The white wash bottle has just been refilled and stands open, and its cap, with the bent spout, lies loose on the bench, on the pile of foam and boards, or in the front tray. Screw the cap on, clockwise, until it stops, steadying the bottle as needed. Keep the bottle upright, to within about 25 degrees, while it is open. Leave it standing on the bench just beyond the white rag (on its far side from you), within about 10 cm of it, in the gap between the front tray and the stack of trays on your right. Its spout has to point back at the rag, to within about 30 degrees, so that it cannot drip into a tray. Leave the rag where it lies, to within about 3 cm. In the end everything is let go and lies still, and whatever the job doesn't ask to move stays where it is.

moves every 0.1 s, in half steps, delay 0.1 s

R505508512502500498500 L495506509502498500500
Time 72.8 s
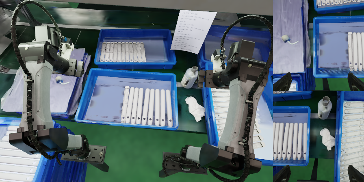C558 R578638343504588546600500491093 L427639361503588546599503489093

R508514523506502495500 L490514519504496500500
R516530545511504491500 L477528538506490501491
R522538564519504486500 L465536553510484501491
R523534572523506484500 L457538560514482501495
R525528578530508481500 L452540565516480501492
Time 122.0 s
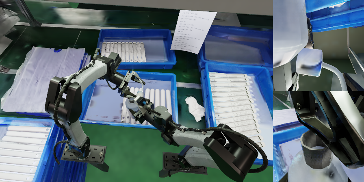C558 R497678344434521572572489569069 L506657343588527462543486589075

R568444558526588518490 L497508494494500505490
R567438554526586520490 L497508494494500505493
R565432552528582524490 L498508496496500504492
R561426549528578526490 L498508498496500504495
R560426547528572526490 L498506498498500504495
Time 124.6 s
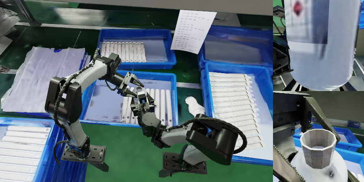C558 R507669351483504599598491517069 L505658342588529461543489589058

R498508498
R498504500
R498502500
hold
hold
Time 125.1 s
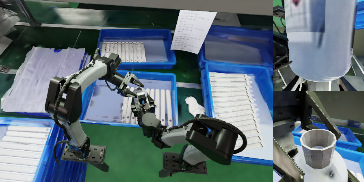C558 R507671350483505598598489517069 L505658342588529461543489589058

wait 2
L490494505
L483490508
L459476516
L436462526
L445464519502500500500
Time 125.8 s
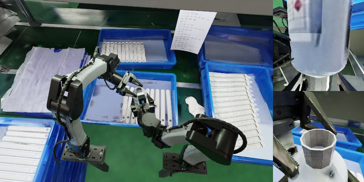C558 R507671350483505598598489518069 L502657345588528461543488589058

R510498505 L446472501510506503500
R521496510500504502490 L449476491519510506500
R546492518498508502490 L451480492527512510500
R571486528498514504490 L453484494531510511500
R566484524499512506490 L463486487525512512500
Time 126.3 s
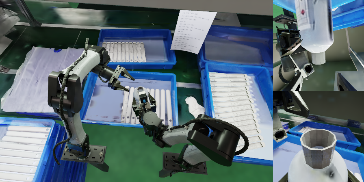C558 R510670352485506599598488516069 L493655349587533464544477587058

R567488526497512506490 L467480485527512512500
R565496526494510505490 L464476483529512511500
R565498526494510505490 L463474485529510511500
R573496528495512507490 L461474487531510511500
R573496528495510507490 L459476490531512513500
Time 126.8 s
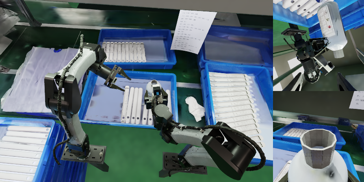C558 R527667358497507600599490504069 L489656350584543467550464579058

R565494526497508506490 L461478489529510513500
R565494528497508506490 L461478487531510513500
R563496530497506506490 L459476488531512515500
R557492531499506508490 L461476487531510515500
R559484535501506508490 L461476489531510515500
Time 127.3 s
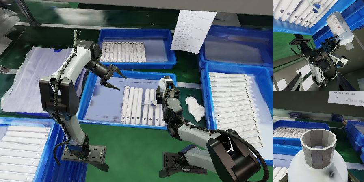C558 R543669364507511599599491494069 L483656352580554472556452568058

R558478541503504510490 L459478490531510515500
R558474545505504510490 L459480492532510517500
R559472549507504509490 L457478492534510517500
R559472549507504509490 L455478494536510519500
R557470549509504509490 L457478494534510519500
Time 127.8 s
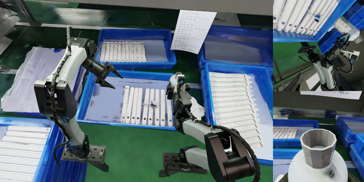C558 R558670370515515598599493486069 L477656353574564479563445555058

R561466551509504509490 L455478496536510519500
R563466553511506509490 L454478500538510519500
R559464549511504507490 L456480502536510519500
R561466549511506507490 L452478504538510521500
R563464549511506507490 L450478506542512524500
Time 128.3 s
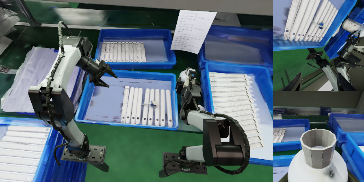C558 R573671377522518596598495478069 L471655354567573487571443541058

R552464543512504505490 L456478506538510521500
R541466536510504505490 L449474509542510524500
R531470529510502503490 L443472515547512528500
R518468524510500503490 L433470518551512532500
R512468521512500503490 L432470520555514535500
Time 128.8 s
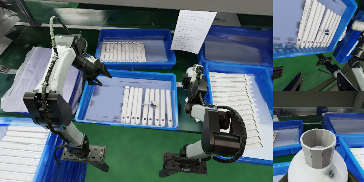C558 R583671382526519595597497474069 L463654356557582497580445526058

R503468516512498503490 L429468518554514537500
R501468516510498503490 L427466519552514539500
R503466514512500503490 L425466519550512542500
R505466514512500503490 L424464521550512542500
R505470512510502501490 L421460519548512544500
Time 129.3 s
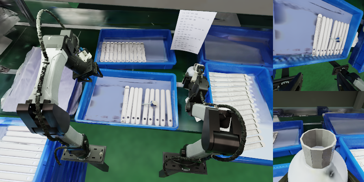C558 R583670383525519595597498475069 L451651358542590513590457507058

R503480508508500501490 L419456517548512546500
R502486504506500499490 L421454515544510546500
R500492502 L425452513542508544500
R500494500 L435454512538506539500
R500496500 L443456511533504535500
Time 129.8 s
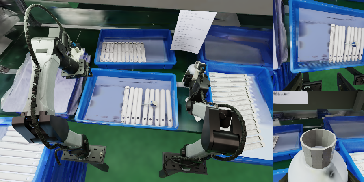C558 R583668385525516596597499475069 L439647359523593529597478494058

L451460512529504532500
L455464512527502528500
L459464512524500524500
L463464509524500522500
L469466509522500518500
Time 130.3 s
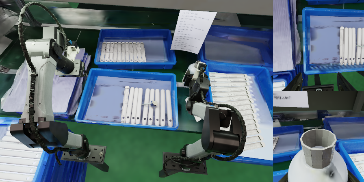C558 R583667385525514596597499475069 L433644360512592536599491489058

L469466509522498518500
L468468507522498518500
L470468507520498516500
L476472506517498513500
L481476508515498511500
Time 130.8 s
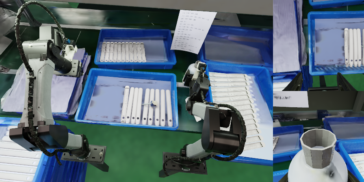C558 R583667385525514596597499475069 L430642360507591541599498487058

L483478508515498509500
L485478507515496509500
L485478507515496507500
L488482505511496507500
L492488505506498503500
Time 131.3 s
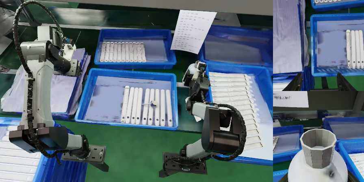C558 R583667385525514596597499475069 L429640360505589545599501487058

L494496505
L498498504
hold
hold
hold
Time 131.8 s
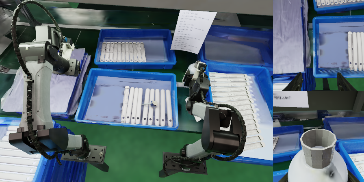C558 R583667385525514596597499475069 L428639360503589546599503488058

R490500497500496500490 L505506508500504498506
R480502496500492500490 L511512513500508496506
R449500491500478500490 L525530530501520490509
R424500483500466500490 L538548545500530482506
R432498482500470500490 L533544537501526484500
R422490481502466500490 L538544541502530482506
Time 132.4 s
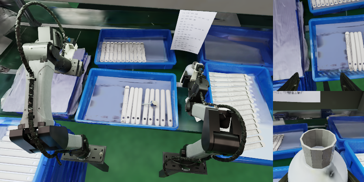C558 R578668384517516597598500483069 L430643364509588546598500481068

R416488479502464500490 L544542542508534479506
R426494479500468500490 L539536535506530479500
R418498477498464500490 L541542536506532477506
R413502476498462498490 L543542536508534477506
R424506477496466498490 L541536528508530479500
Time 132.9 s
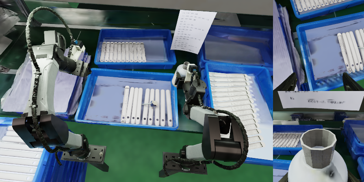C558 R565665383498513599600500502069 L435651371525585545593491465078

R415508474496462498490 L543540528510534477506
R411508472494460501490 L545540528514536475506
R421508473496464500490 L540534522512532477500
R415508472496462500490 L544536520512532475506
R411508470496460498490 L544534518516534474506
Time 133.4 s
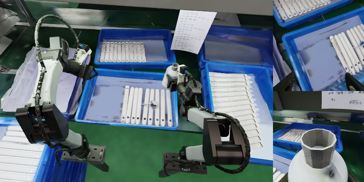C558 R550665380476513596597501524069 L441659377542580543584484448086

R423506473496466498490 L539530513512530477500
R415508474496464498490 L539532511514530475500
R413508476496464498490 L541528510516530474500
R416506479496464498490 L539528505516530474500
R410508484496464498490 L536526503516528474500
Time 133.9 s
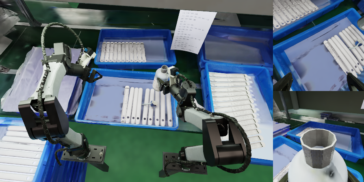C558 R535665377456513589590500544069 L447666380557571541573480434090

R409510492496464500490 L536524501518528472500
R405506495498464500490 L536524497518528472500
R401502495500464500490 L536522495518528472500
R401494495502464500490 L533520491518528472500
R403488495506464501490 L533518489518526472500
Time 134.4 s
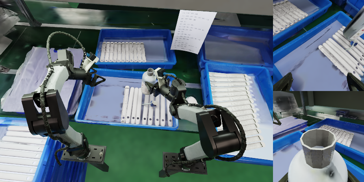C558 R517669376438517576578503563069 L452672381570560539560479423090

R403490495506464501490 L533518483519526470500
R403494493504464502490 L532518481521526468500
R407494492504466502490 L528516479521524468500
R407492490504466502490 L528512477521524468500
R415492492504468502490 L526508476521522470500
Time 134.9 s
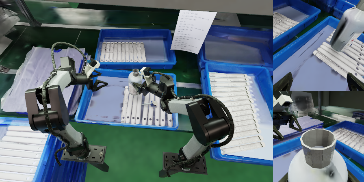C558 R499670376423515562563503578069 L456677379582546535547482414090

R423494491502470500490 L524504476519520470500
R441496491502476500490 L518500478516516474500
R451498490500480500490 L518502472517518470500
R459502490498482500490 L519504466521520468500
R465504491498486498490 L519506466517518470500
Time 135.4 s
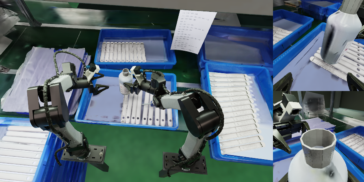C558 R486669376415513550551501586069 L459679377589532532537489408090

R475504492498488498490 L517502466515516470500
R483502491498492498490 L513496471516514472500
R489504493498494498490 L511496469514512475500
R490504495 L511498469512512475500
R490504495496496498490 L509498471508510477500
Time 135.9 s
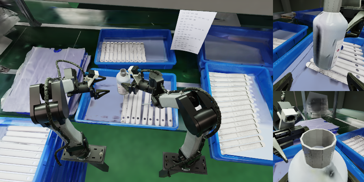C558 R484669376413513547548501588069 L461681373594519529530496405090

R491504495496496498490 L510498473508510477500
R491506495 L508498473506508477500
R495506494 L506496475502508480500
R498506496 L504496482499506484500
R500504498 L503494486497504486500
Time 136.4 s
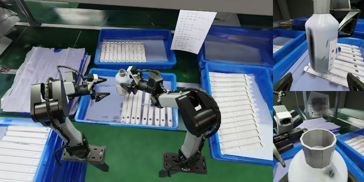C558 R483669375412514546546502589069 L462681371596511526526501404090

L503496486495504486500
L503496486493504487500
L505496486493504489500
L505498486491504491500
L503500488493502493500
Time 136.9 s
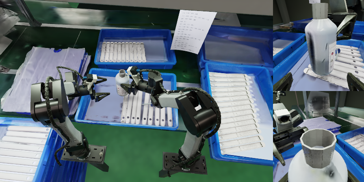C558 R483670375412515545546503589069 L462680371596508525525502403090

L501502492493502495500
L502502496
hold
hold
hold
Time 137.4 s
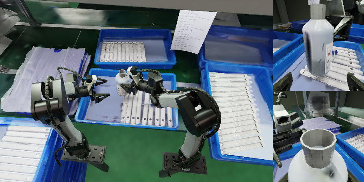C558 R483670375412515545546503589069 L463681369597506524524498403090

hold
L498498504
L498498504
L498498504
L498498504
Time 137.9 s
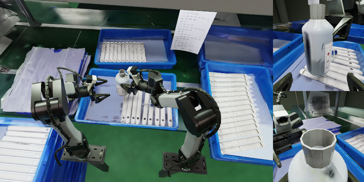C558 R483670375412515545546503589069 L463680369597506524524498403090

hold
hold
hold
L510506503
L518510504
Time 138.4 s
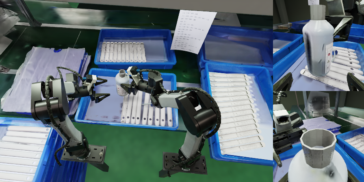C558 R483670375412515545546503589069 L463680369597506524524498403090

L547520508498498504500
L565520512
L560504523507498505500
L561496531509494505500
L559494531508492503500
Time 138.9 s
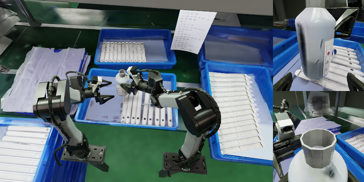C558 R483670375412515545546503589069 L470685369597507522522495403090

L551488528508490501500
L532486525508490501500
L524488520506490501500
L523492514504492500500
L525496514504492500500
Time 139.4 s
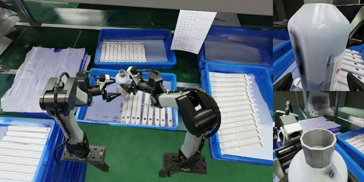C558 R483670375412515545546503589069 L477685372597508522523496403090

L523498512504494500500
L521494514506494501500
L517492513506494501500
L517492513506494501500
L517492513506494499500
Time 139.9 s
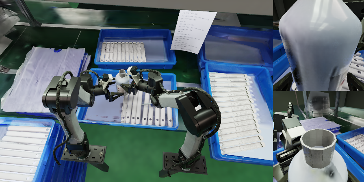C558 R483670375412515545546503589069 L481686373597508523523496403090

L513492513506494499460
L509492511506494499460
L509490505506496499460
L508490503506498499460
L508490503506498499460
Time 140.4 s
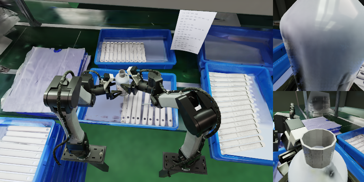C558 R483670375412515545546503589069 L481686374597509524525496403071

L508490503506498499460
L508490503
L508492501
L506494501
R498504500 L504496500
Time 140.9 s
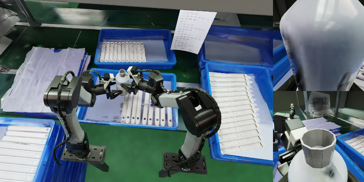C558 R483669375412514545545501589069 L482685375596508525525497403070

R496506500 L504496500
R496506500 L504498498
R496508500 L504498498
R496508500 L504498498
R496508500
R496508500
R496508500
R496508500
R496508500
R496508498
R496508500496500498525
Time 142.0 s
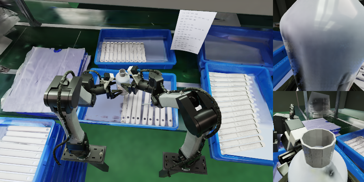C558 R483669375412513545545501589069 L482685375596508525525498403070

R496508500496500498525
R496508498496500498523
R504524498492500497500 L492498499
R510534499490502495500 L488498501
R510534499490502495500 L490498501
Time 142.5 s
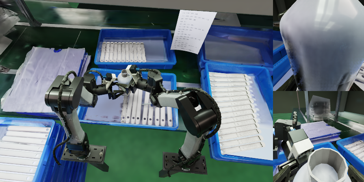C558 R481665375411510545545499589093 L484685374597509525525497403070

R508532497490500495500 L490496501
R508532495490500495500 L492496501
R506528495491500495500 L496496498
R506520497494500497500 L500496496
R517508492498498496500 L502496496
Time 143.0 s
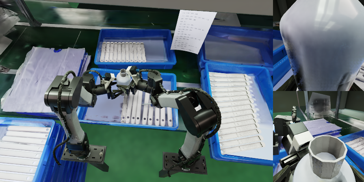C558 R482668374411513544545501589093 L483686375596508526526497404070

R531498485499498494500
R554490473499496488500
R567474460503492486500
R549472463505490488500
R541490462500484478500
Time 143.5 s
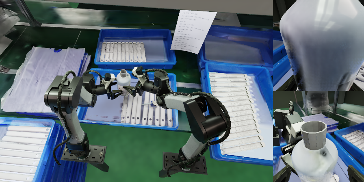C558 R492668373413519546548501588093 L483685374597508525525497403070

R537512463493480466500
R543520460490478457500
R547508466494476452500
R547508460494474450500
R546518454489472447500
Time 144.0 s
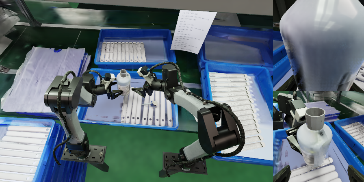C558 R501668369417539540541495591093 L483685374597508525525498403070

R548526450485472447500
R550528451485474445500
R550534457485476443492
R549544461483476443492
R547548464481478442489
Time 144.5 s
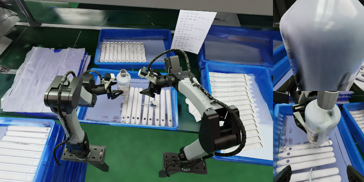C558 R509670365429565527527489596088 L483685374597508525525498403070

R547546466483478443493
R547540468485478443490
R545536470485478443493
R538530472486478451489
R530526477488482459493
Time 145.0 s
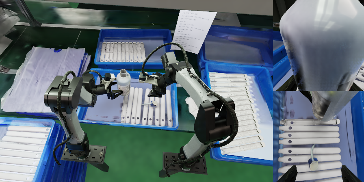C558 R518677362453587515513490599071 L483685374597508525525498403070

R528524477489484463500
R524520480489486467500
R523530484489484463500
R521536486488482459500
R517534488491484465500
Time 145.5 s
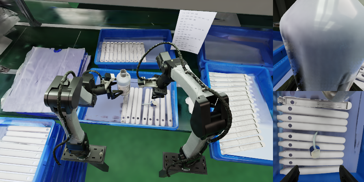C558 R523682360473596508504493600066 L483685374597508525525498403070

R515532489491486469495
R513524491493488472495
R509522491492488477500
R507520491492490479500
R507516493492490481500
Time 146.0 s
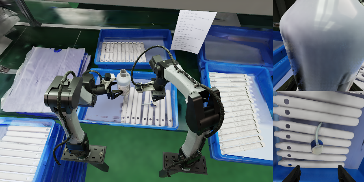C558 R525689359490599504497496600062 L483685374597508525525498403070

R505510493495492484500
R503510494495492486500
R503512492493490485500
R501512492493492487500
R499508490493492491500
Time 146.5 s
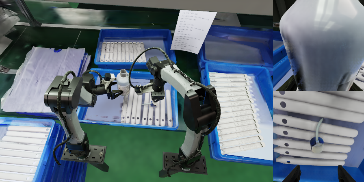C558 R526692359498600503494497600062 L483685374597508525525498403070

R499500490493494495500
R499498490494494497500
R499498490494494497500
R497498490494494497500
R497498492494496499500
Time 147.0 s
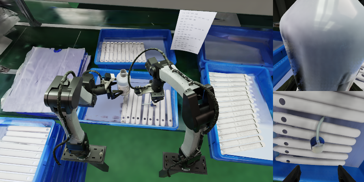C558 R526692359501600502493498600062 L483685374597508525525498403070

R497500492
R499500494
hold
hold
hold
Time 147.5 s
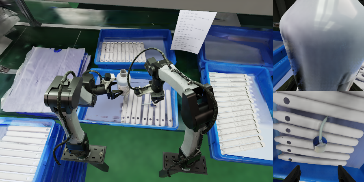C558 R526692358502600499491501600062 L483685374597508525525498403070

hold
R498510502
R500520504
R505548506
R507568505
R508564503
R503558508
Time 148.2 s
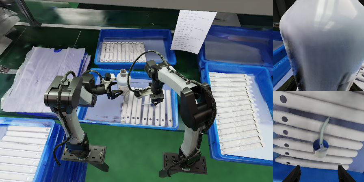C558 R526698357502600498491502600061 L483685374597508525525498403070

R501548512507502505500
R503548510504504504500
R505544508
R503538508
R502532504
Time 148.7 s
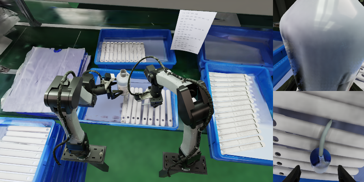C558 R526706358502600498490502600061 L483685374597508525525498403070

R504530502
R504530502
R504530500
R504526500
R504524500
